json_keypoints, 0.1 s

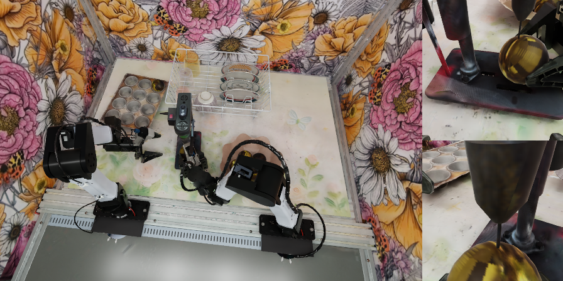R 237 96 51, 82 51 -24, 53 -85 0, 56. L 248 210 71, 25 -90 -36, -96 -27 1, 81. Camera -133 -23 895, 46 3 -89, 10 -99 2
{"right": {"points": [138.0, 33.9, 80.0, 216.5, 127.9, 51.0, 256.9, 63.1, 50.7]}, "left": {"points": [217.9, 317.9, 113.6, 199.7, 196.2, 70.9, 296.9, 223.9, 70.4]}}

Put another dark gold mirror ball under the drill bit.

{"right": {"points": [142.4, 29.9, 73.0, 220.1, 123.4, 41.7, 260.3, 61.1, 43.0]}, "left": {"points": [207.2, 312.2, 115.4, 186.2, 188.8, 78.8, 285.1, 214.9, 76.8]}}
